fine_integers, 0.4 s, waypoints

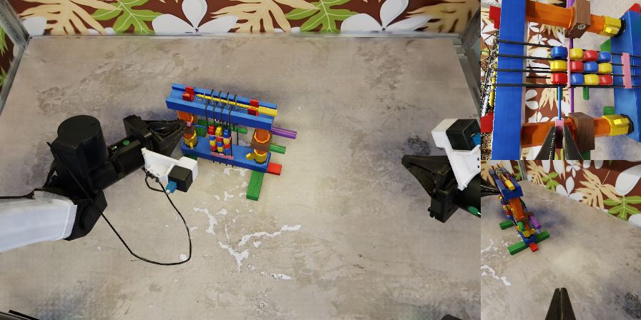R 277 -265 185, 69 60 -41, 66 -75 0, 0. L 370 113 148, 67 -71 -22, -25 7 -97, 8. Camera -6 -5 720, 48 1 -88, 1 -100 -1
27675,-26493,18549,-22082,-8288,-14265,0,37047,11341,14842,-9550,19783,-16653,753

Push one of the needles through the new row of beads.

27666,-26474,18545,-22074,-8285,-14252,0,36793,10361,14753,-9544,19759,-16677,0
